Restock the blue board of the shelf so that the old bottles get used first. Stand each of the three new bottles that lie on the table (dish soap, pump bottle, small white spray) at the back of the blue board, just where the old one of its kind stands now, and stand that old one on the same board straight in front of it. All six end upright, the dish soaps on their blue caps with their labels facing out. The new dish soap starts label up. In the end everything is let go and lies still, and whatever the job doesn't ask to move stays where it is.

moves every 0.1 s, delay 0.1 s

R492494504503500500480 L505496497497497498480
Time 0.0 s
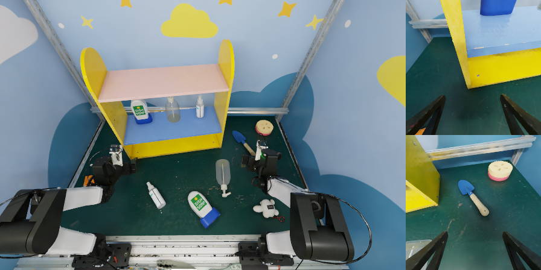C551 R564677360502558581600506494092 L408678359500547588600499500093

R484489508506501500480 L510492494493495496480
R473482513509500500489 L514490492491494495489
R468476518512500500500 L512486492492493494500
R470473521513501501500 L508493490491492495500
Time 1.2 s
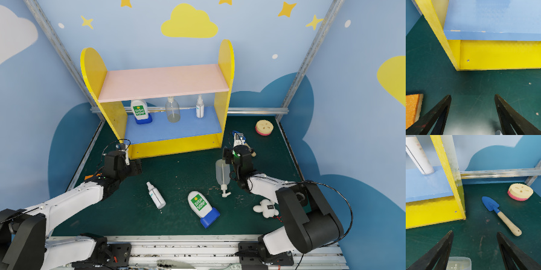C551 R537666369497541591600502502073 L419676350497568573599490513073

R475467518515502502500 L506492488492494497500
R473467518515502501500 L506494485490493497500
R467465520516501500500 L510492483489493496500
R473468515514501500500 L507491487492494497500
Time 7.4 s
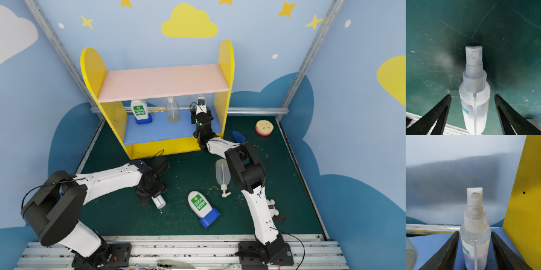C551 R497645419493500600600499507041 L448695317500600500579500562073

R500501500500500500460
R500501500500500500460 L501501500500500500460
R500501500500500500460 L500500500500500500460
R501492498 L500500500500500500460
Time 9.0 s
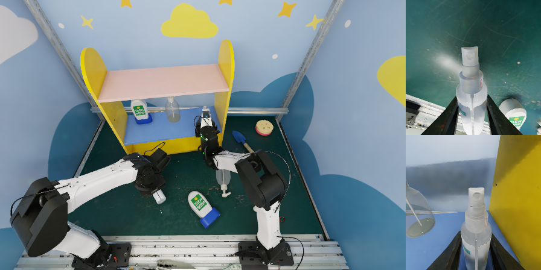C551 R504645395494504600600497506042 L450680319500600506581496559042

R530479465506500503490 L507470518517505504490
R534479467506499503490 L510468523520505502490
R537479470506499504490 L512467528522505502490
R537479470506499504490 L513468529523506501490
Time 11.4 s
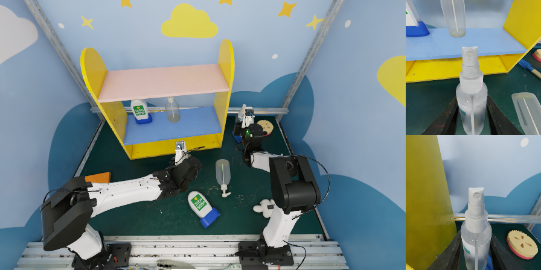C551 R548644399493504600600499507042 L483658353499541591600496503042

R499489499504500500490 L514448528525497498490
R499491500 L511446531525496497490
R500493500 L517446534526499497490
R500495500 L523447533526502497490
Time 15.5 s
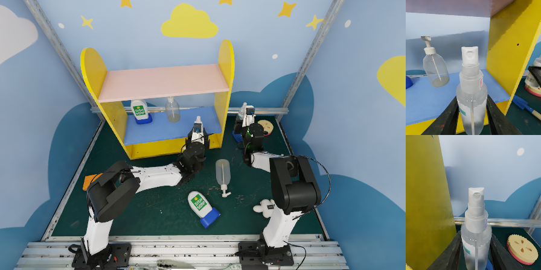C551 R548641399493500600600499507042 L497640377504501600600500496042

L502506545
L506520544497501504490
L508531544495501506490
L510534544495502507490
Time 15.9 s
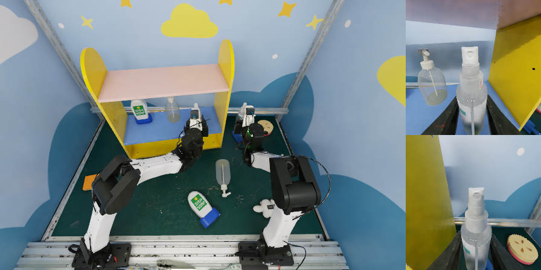C551 R548641399493500600600499507042 L495634391502496600600495498042

L510530544496502506490
L507529545496502505490
L506529546496502505490
L507529538496502505490
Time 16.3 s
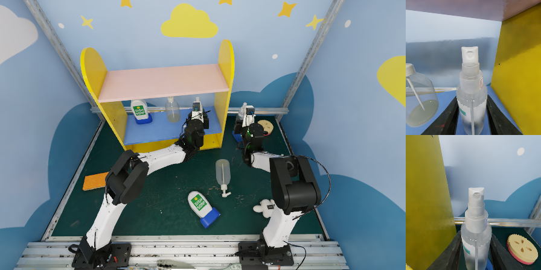C551 R548641399493500600600499507042 L496635403503496600600496497042

L507534535495502506490
L507537534495502506490
L508537530495501505490
L506538524495500505490
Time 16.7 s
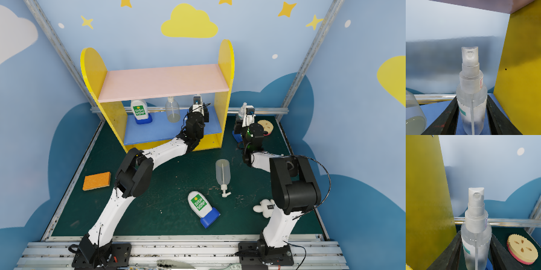C551 R548641399493500600600499507042 L497636416503495600600496496042

L505536515495500505490
L506533510496501504490
L505528506496501504490
L504525505497500503490
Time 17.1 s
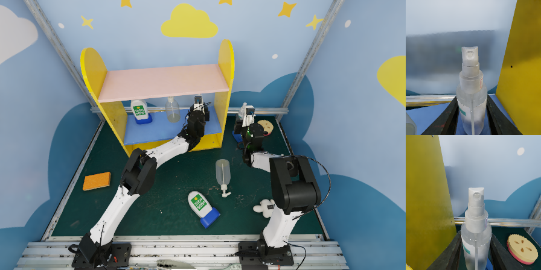C551 R548641399493500600600499507042 L498640418504497600600497496042

L503524505497500503490
L503524505497500503490
L503525505497500503490
L502524504497500503490
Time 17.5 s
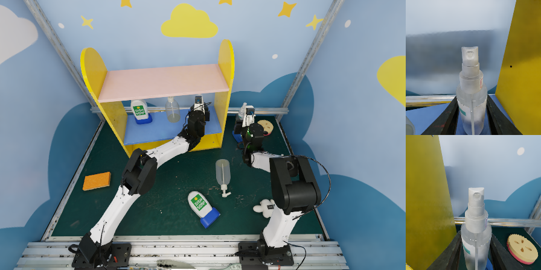C551 R548641399493500600600499507042 L498641419504497600600497496042

L501518503498500503532
L500506501499500502532
L499499500500500500528
hold
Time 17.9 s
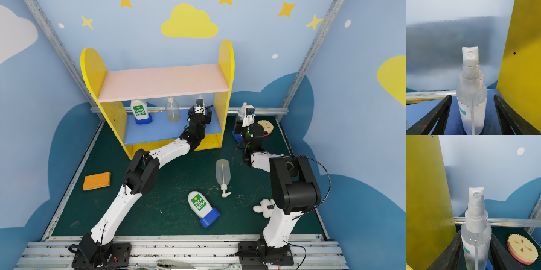C551 R548641399493500600600499507042 L499646419504499600600500496072

L500495492501499499500
L502491484502498498500
L501491475
L499485469502498498500
L500471458504499497500
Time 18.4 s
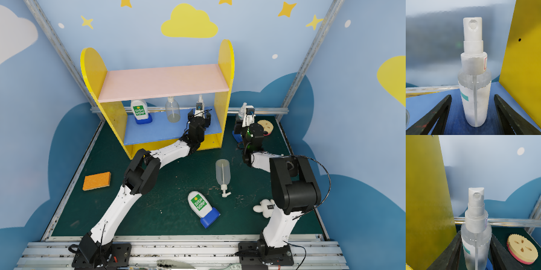C551 R548641399493500600600499507042 L497653416502502600600502498072

L501465451505499496500
R495497489501500501490 L493466449505498496500
R490493478 L484468451506497495500
R491490480 L483470466506497495500
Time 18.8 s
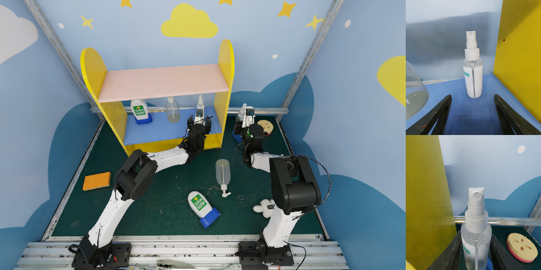C551 R548645397493504600600499507042 L497650402504503600600503496072

R486478477505500502490 L474472476506495495521
R485475474506500502490 L465474483505494496521
R483481467505500502490 L454478482504492498511
R488482476505500502490 L462477487504493498500
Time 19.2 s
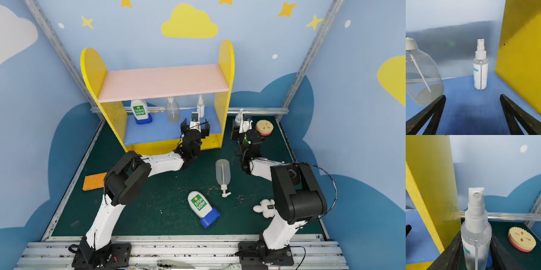C551 R542643388491504599600498509042 L490648396501501600600502499092

R483483480504500502490 L461475486505493497500
R476486482503500502490 L461477482505494497500
R468489478501499501490 L456481477504494498500
R462489485 L456480479504495497500
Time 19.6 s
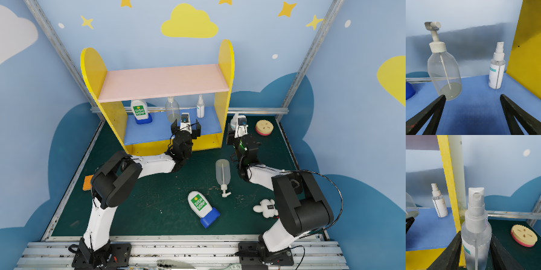C551 R533641382487503599599498513042 L478646393496500600600503504092

R463489494501500501490 L458478482505497497500
R464490501501501501490 L461479482505498497500
R473488506502502502490 L472482485505500498500
R472490512502502502490 L471484485505499498500
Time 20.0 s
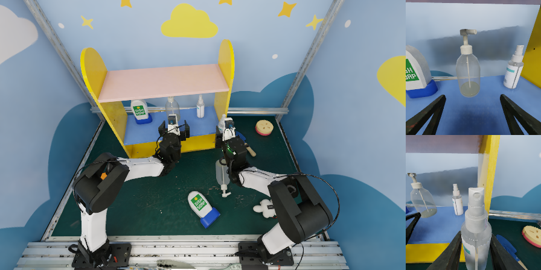C551 R520639379484502599599498516042 L465643389491498600600502509092

R469495515 L468485484504498498500
R462496518501501501490 L460486482504497498500
R470496513 L469485486504498498500
R478497517 L468483487505498497500
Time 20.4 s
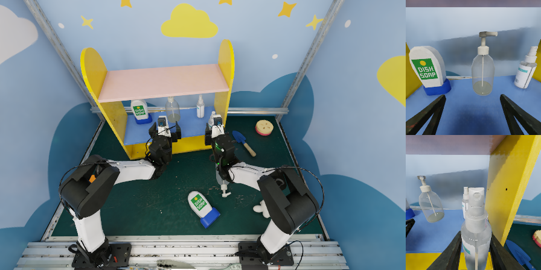C551 R508639382482502598598498518042 L455642386488496599599501512092

R482498522 L466486486505498498500
R478498527501502502490 L460489484504497499500
R484503528501501502490 L455487487504496499500
R489505527501499501490 L456485489505496499500
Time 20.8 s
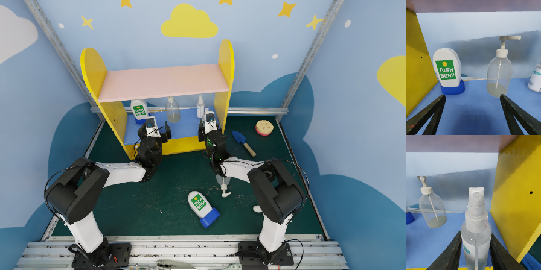C551 R503639389483501599599498517042 L443640384484495598599501517092

R495506526 L460486491505497499500
R496501519 L469491499503499500500
R499496513 L480495506501500500500
R499493507 L488497509
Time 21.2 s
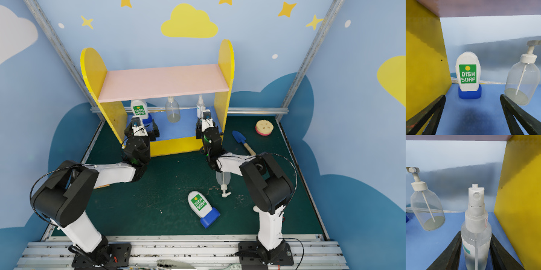C551 R502643393483503599599498517042 L430638385479492597598500522092

R498492506 L493498510
R498492506 L497500511
R498492506 L499505511
R499493505 L501506510
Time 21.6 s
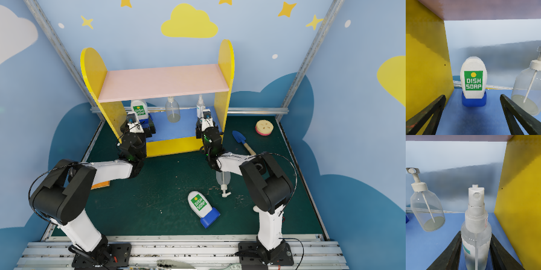C551 R501641394483501598598498517042 L427636388479490597598499521092

R500498503 L501505509
R500501502 L500505508
L499505509498500500500
L500506507
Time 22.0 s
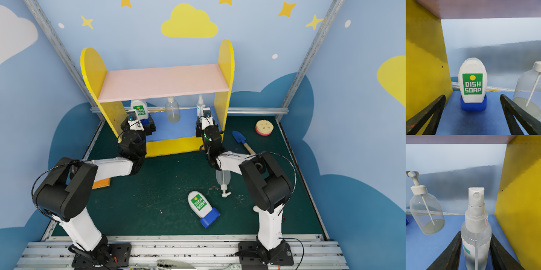C551 R501641395483501598598498517042 L427636391479490597598500521092

R500497500 L500506504
R500497500 L501506501
R500497500 L501506500
R500497500 L501506500
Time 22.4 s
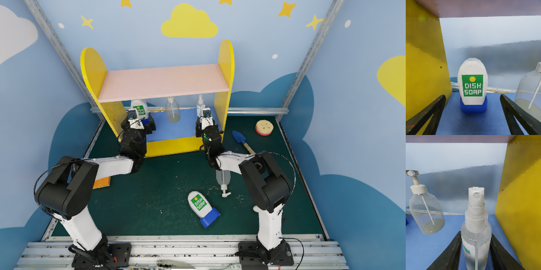C551 R501641395483501598598498517042 L427636392479491597598500521092

R500498500 L501506500
L500505500
L500505500
L501504500
L500503500
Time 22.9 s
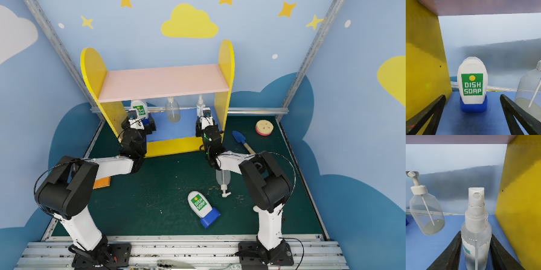C551 R501641395483501598598499517042 L427637392479492597598500521092

L500502500
hold
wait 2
R500501508501500501490 L498502508
R499502516502499502490 L495504516499501500500
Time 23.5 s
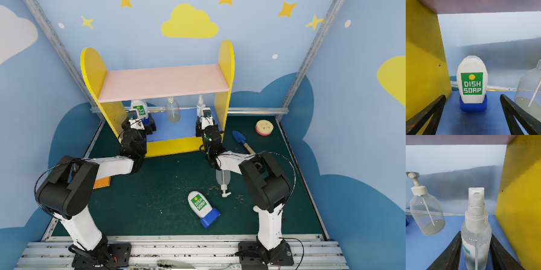C551 R501641395483500598598499517042 L427637392479492598598500521092

R498509518501499501490 L493503527
R497516515 L492498534501502500500
R496518508498500499490 L495495532
R496514504 L497495528
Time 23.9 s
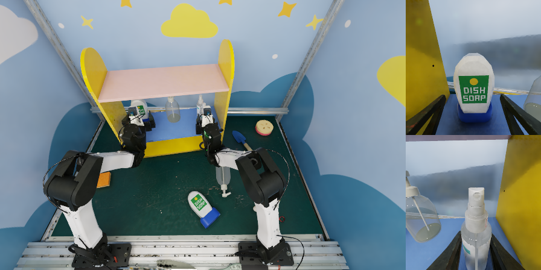C551 R501644401483499599599500517042 L424639402479493598598500521092

R497507501 L499496520
R498502500 L500495516
R498502500 L500494510
R498503500 L501493507
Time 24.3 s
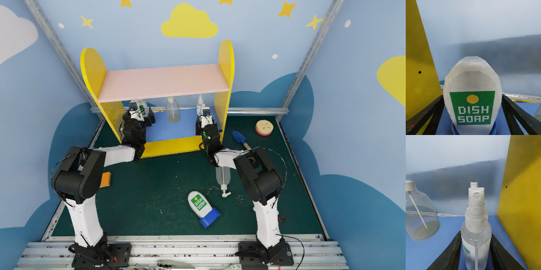C551 R501645401483499599599500517042 L423639407481493598598500519092

R498503500 L501494504
R498503500 L501494503
R499503500499500499531 L500495502
R499502500499500499531 L500496502
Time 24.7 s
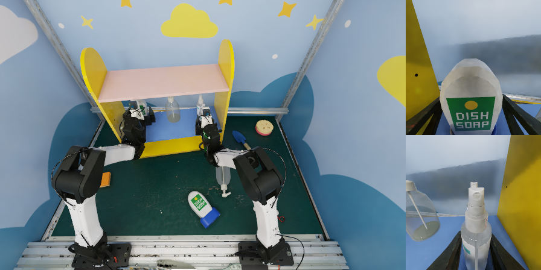C551 R501645401483499599599500517044 L424639408481493598598501519092

R500502500499500499528 L500495502
R500504499 L500495502
R501503491 L500495501502499500460
R501501483499501499500 L500497501501499500460
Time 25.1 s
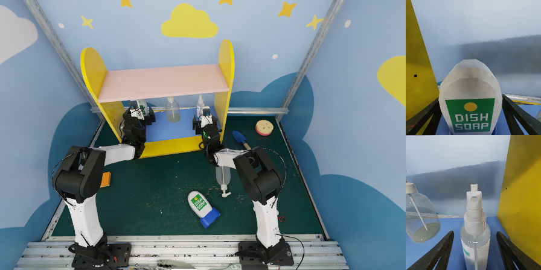C551 R500644402483498598599500517071 L424638409481493598598500519074

R503501475 L500498500501499500460
R505496469 L500498500501500500460
R508486461 L500491498501500500460
R512480456502501502500 L500484497502500500460
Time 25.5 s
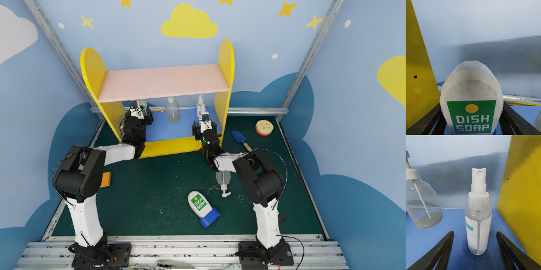C551 R501649394482503598598499518071 L424638409481493598598500519071

R511480462503502502500 L500482496
R513490463495502501500 L502483489501499500490
R515503463487502500500 L505482481500498500490
R514509470486502499500 L505483481
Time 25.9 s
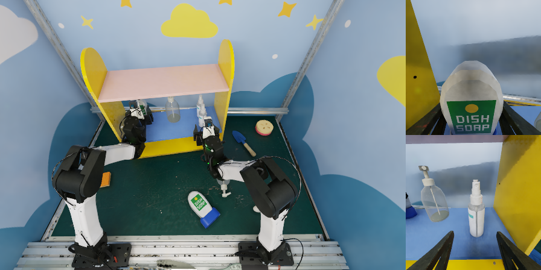C551 R503645383483504598598500517071 L423638408481494598598500519071

R510514473483500499521 L505479468502498499490
R506523476480498497521 L508475459505499499490
R505527479481498496511 L506476463506499499490
R509521482482499497500 L511476462507500500490
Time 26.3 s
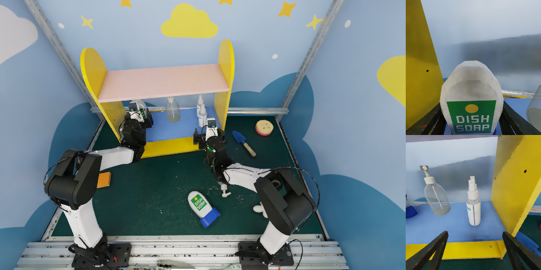C551 R505644378483513598599503517092 L425638401480496598598501520071

R514516485483501497500 L515476460508500500490
R515511487484501498500 L516476458507500501490
R514509486484501498500 L524478460505500501490
R514508486484501498500 L528479463504500501490
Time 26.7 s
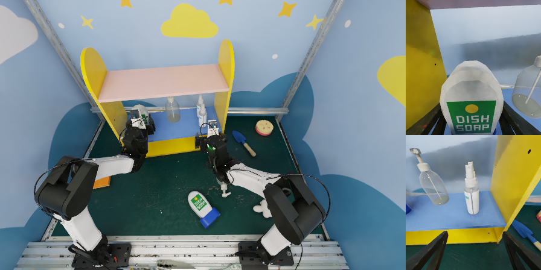C551 R507648374483528594599504516092 L431638391481496598598502519071

R512509485484501498500 L527480465503499500490
R512511483483501498500 L529475468504499499490
R512512482482501498500 L529470473505498497490
R513512482482501498500 L530465475507497496490
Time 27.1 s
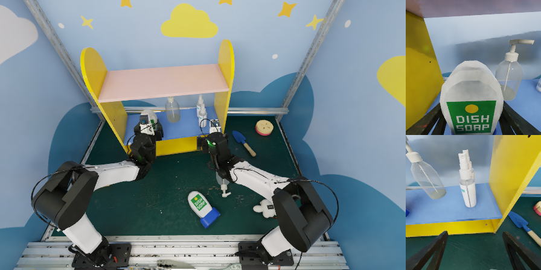C551 R509650371484541590599505515092 L443638383484497599599504516071

R514512480481501498500 L532468479507497496490
R515513478479501498500 L535471483506497496490
R515512479481501498500 L528475488505496496490
R516516476478502497500 L520483499505496497490
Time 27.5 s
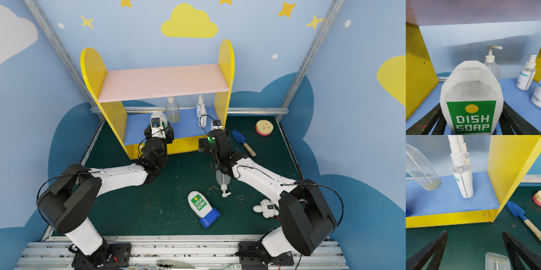C551 R512652368486554583599507513092 L456633378485495599599502515071

R517522473474502496500 L512490507504496497490
R518524469471502495500 L502495518504497498490
R520526467468502495500 L494495525504499498490
R521531463466502494500 L491489518505500498490
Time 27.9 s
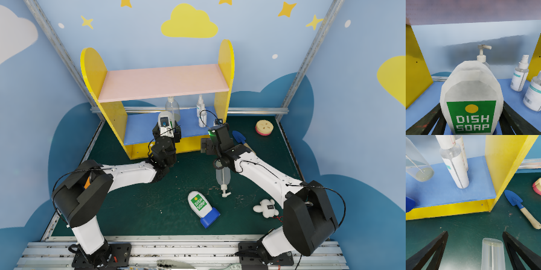C551 R515653364488569571599508510092 L460637383483496598598504517071

R522534461464502493500 L493484510506500497490
R522533458464501493500 L499481501506501497490
R522530456464501493500 L504481499506502497490
R522527455464501493500 L504481498506502497490
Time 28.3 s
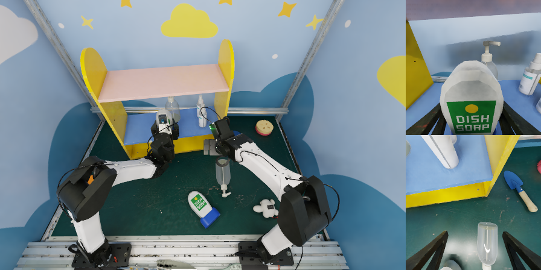C551 R519659359491586551600507506092 L457638386481496598598504519071

R521524455465502494500 L504481498506502497490
R518520460471501495500 L503482498506502497490
R517518460473501495500 L501484498505501497490
R516515462475501495500 L500488498503501498490
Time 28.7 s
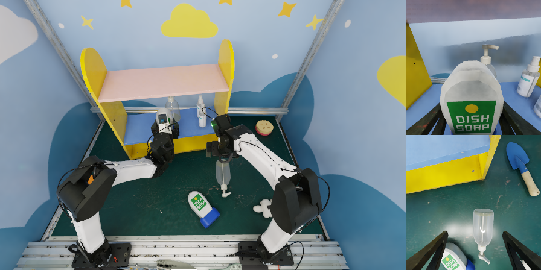C551 R522662353494595531600505503092 L458635386482494598598502518071

R515513465477502496500 L500491498
R515513467478502496500 L499493499
R514511470482501496500 L499493499
R513510471482501496500 L499493499
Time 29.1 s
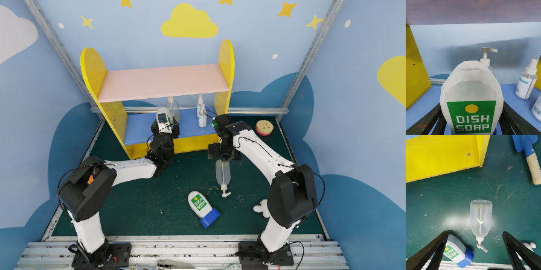C551 R523664350496598519600504501092 L458635386483493598598501517071

R513509471481501496500 L499494498
R513509471480501496500 L499494498
R513509472481501495500 L499497499
R512507472484500496500
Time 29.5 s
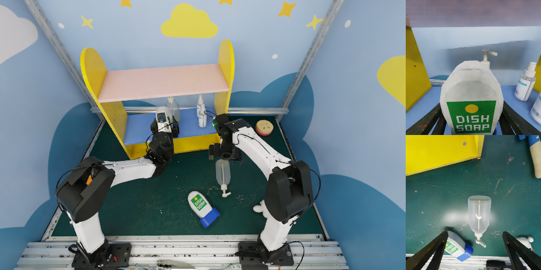C551 R525665348497599511600503500092 L458632385483492598598500517071

R511505474487500496500 L500503500
R510504476488500497500 L500504500
R510504477489500497500 L500504500
R509504478489500497500 L500504501
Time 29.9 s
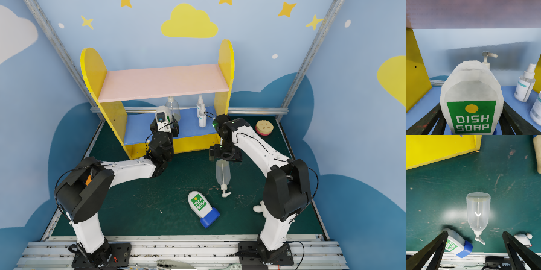C551 R525666347498600508600502499092 L458632385483492598598500517071

R509504480491500497500 L500504500
R507503483492500497500 L500503500
R505503487494500498500 L500503500
R504503491496500498500 L500503500
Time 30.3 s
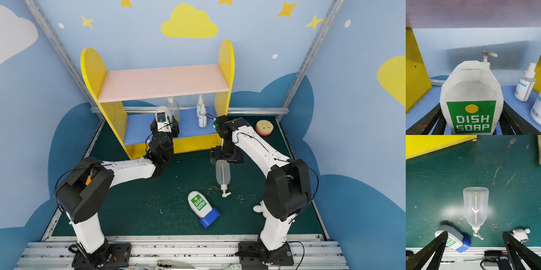C551 R527666343499600502600501499092 L458633385483492598598500517071

R502502495 L500502500
R501502498
R501502499
R500502500
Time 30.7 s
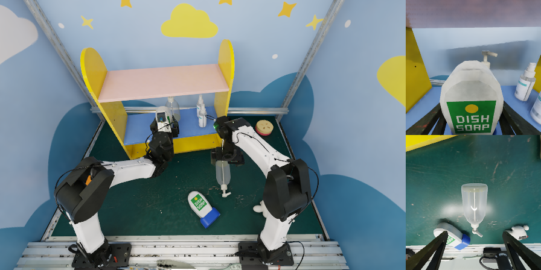C551 R527666342500600500600500499092 L458633385483492598598500517071

R500502500
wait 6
L500506509
L499510517
L500513519
L498517520
